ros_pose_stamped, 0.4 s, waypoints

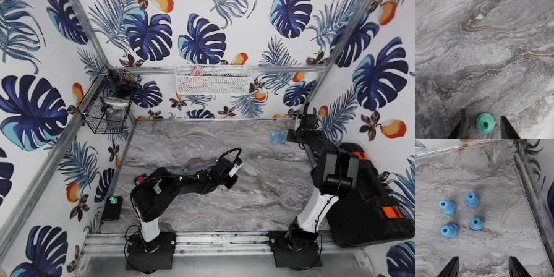R 498 -424 123, 61 -15 -78, -24 -97 0, 47. L 288 -73 78, 46 -60 -65, -79 -61 0, 33. Camera -117 61 884, 63 0 -78, -1 -100 -1
right_pose: {position: {x: 0.4985, y: -0.4237, z: 0.1232}, orientation: {x: 0.935, y: -0.115, z: 0.332, w: 0.041}}
right_gripper: {position: 0.0472}
left_pose: {position: {x: 0.2885, y: -0.0727, z: 0.0782}, orientation: {x: 0.816, y: -0.402, z: 0.372, w: 0.185}}
left_gripper: {position: 0.0334}

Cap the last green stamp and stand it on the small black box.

right_pose: {position: {x: 0.4985, y: -0.4237, z: 0.1234}, orientation: {x: 0.935, y: -0.115, z: 0.332, w: 0.041}}
right_gripper: {position: 0.0478}
left_pose: {position: {x: 0.2872, y: -0.0710, z: 0.0374}, orientation: {x: 0.818, y: -0.400, z: 0.371, w: 0.183}}
left_gripper: {position: 0.0325}
